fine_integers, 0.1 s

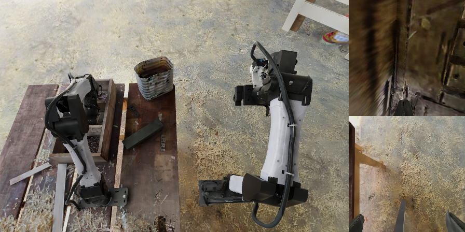R 279 -308 301, 48 0 -88, -2 -100 -1, 92. L 314 351 25, -42 20 -88, 91 7 -41, 0. Camera -90 -29 866, 47 -2 -88, -4 -100 0
27874,-30778,30114,-30382,278,-7741,9180,31410,35100,2540,-18639,-19167,2054,0

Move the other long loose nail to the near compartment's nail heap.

27892,-30778,30143,-30377,274,-7765,9180,33237,34445,2313,-19913,-20036,1012,0
